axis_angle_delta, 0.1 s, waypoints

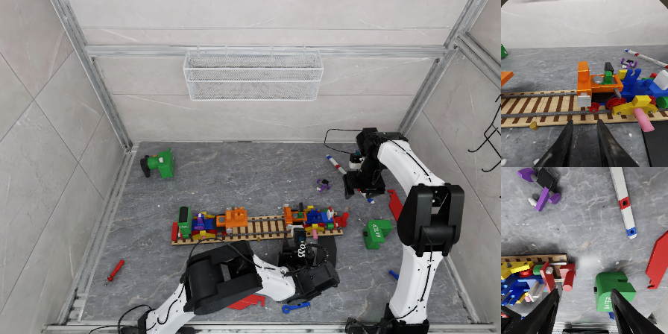R 401 -293 116, -1 0 -100, 3 -100 0, 65. L 272 -69 64, 96 5 -29, 4 -100 -4, 31. Camera -120 65 888, 64 -1 -77, 0 -100 1

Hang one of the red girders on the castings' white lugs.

right position: 0.5 -4.9 -1.1; rotation: -0.23 -0.97 0.06 0.6; gripper: 6.6
left position: -0.1 0.0 2.3; rotation: -0.62 -0.65 0.44 2.8; gripper: 3.0
